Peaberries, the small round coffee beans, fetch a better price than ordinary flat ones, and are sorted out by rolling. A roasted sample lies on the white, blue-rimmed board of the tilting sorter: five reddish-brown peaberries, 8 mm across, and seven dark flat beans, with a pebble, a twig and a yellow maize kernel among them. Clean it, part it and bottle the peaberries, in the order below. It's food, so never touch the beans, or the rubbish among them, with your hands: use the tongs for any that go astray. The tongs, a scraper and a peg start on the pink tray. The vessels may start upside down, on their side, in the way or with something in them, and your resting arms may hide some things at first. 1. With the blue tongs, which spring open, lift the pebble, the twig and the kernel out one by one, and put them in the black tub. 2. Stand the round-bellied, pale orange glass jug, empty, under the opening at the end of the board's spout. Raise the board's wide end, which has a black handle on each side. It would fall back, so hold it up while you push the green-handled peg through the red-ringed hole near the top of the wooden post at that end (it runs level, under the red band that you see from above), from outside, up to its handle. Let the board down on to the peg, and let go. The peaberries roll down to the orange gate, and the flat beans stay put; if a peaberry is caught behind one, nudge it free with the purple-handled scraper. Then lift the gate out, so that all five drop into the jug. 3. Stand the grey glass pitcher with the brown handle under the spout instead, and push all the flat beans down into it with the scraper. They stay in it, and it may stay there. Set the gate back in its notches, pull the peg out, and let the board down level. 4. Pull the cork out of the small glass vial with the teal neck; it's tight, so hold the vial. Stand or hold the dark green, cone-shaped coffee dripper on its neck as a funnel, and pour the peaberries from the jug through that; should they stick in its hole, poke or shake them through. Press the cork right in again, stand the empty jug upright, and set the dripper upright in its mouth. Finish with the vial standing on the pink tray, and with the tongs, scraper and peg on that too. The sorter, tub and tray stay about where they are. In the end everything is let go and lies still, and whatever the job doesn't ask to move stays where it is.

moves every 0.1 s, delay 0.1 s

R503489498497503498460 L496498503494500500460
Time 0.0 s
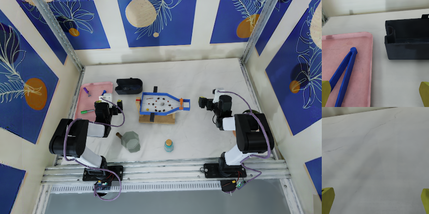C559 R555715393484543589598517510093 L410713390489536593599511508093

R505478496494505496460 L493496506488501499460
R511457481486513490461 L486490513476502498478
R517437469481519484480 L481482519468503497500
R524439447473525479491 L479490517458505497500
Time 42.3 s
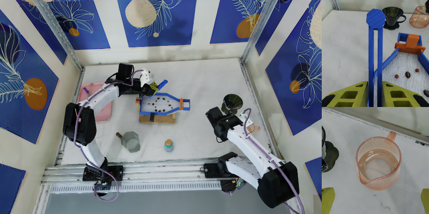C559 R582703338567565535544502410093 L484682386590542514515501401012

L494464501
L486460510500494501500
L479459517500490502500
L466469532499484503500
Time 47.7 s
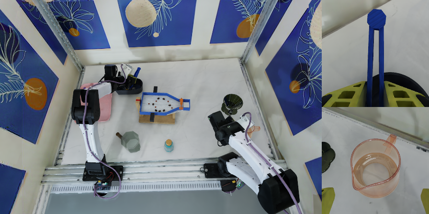C559 R585707338569561539549500413093 L444712432558551563573501432016

R512505506503500497500 L469436481489489505500
R512505508503500497500 L446448467482481509500
R510505509503498498500 L426480456473475513500
R508506511502498498500 L418510450466472514500
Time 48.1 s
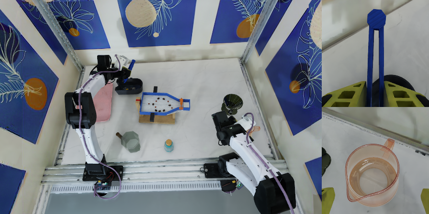C559 R589708338572559538547499412093 L435694430549558565580500440016

R507507511503497499500 L420533445462472515500
R506508511503497500500 L424541442461472515500
R505508511503497501500 L428543443464473514500
R504507512503497502500 L431545446466474514500
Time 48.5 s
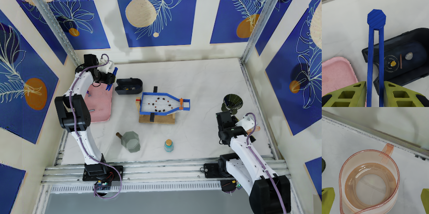C559 R592710340573557537546498411093 L411701419523582553594496466016

R503507512503497502500 L440556453470478512500
R503507511503497502500 L450566458473481510500
R503508511503496502500 L469563467480488507500
R503508511503497502500 L484559473485493504500
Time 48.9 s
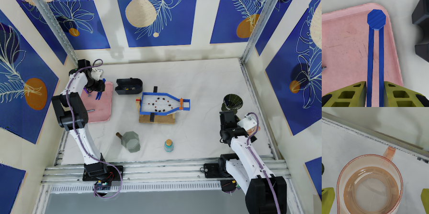C559 R594711341573557537546498411093 L392714409503594535599501488016

R503509511503497501500 L494545483491497503500
R503508511503497501500 L496533491495498502500
R503508510503497501500 L497525494497499502500
R503507510503497501500 L498523493497499502500
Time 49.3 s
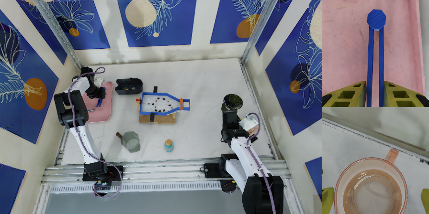C559 R596713342573557538546499411093 L390726405500596528600502491016

R501506509503497501500 L499521491496499501500
R500505508503497502500 L499518489495499501500
R499503507503497502500 L499515489495499501500
R498503507503497502500 L499513489495500501500
